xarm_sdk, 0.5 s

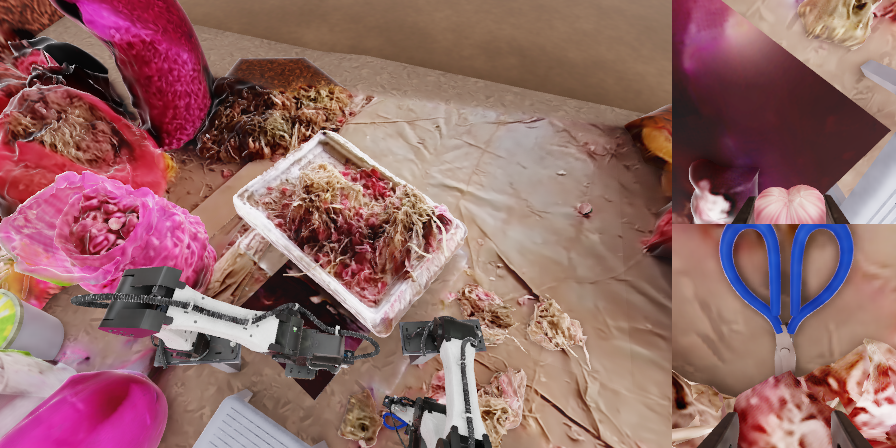R -194 -274 96, -9 -9 -99, 87 -49 -3, 53. L -44 28 372, -1 -11 -99, -99 13 0, 35. Camera -174 -36 1244, 50 -1 -86, -4 -100 -1
right.set_servo_cartesian([-193.6, -274.3, 96.5, -178.0, 7.2, 60.9])
right.set_gripper_position(480)
left.set_servo_cartesian([-43.7, 28.2, 372.5, -179.8, -6.2, -97.6])
left.set_gripper_position(321)

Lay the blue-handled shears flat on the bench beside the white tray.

right.set_servo_cartesian([-195.0, -273.6, 96.5, -177.7, 7.3, 61.0])
right.set_gripper_position(467)
left.set_servo_cartesian([-40.1, 28.7, 385.4, -180.1, -7.0, -98.1])
left.set_gripper_position(282)
